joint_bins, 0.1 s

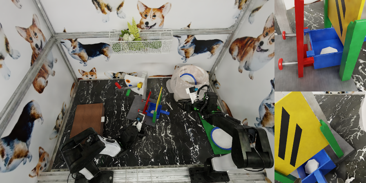R joints -3 82 40 12 -49 1, 369 -194 170, 58 73 -35, 61 -68 -41, 36. L joints -52 92 21 51 -21 -5, 279 36 105, 81 -49 -32, -52 -85 -3, 28. Camera -128 69 894, 63 -1 -77, -3 -100 -1

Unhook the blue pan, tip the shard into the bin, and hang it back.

127 136 126 135 122 116 101 128 128 128 127 129 128 76
